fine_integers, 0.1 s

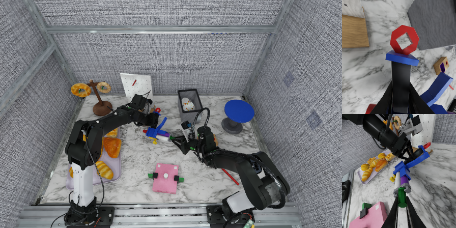R 313 -70 126, 48 80 -36, 75 -59 -30, 14. L 447 41 88, 33 -50 -80, -27 -86 43, 25. Camera -128 -44 878, 63 -1 -78, -1 -100 0
31323,-6996,12603,-20073,-7321,-11412,1448,44705,4099,8803,25780,-2433,5391,2530

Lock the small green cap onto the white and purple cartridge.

31184,-7015,12700,-20248,-4888,-9844,0,44627,3829,8900,25670,-2529,5293,0
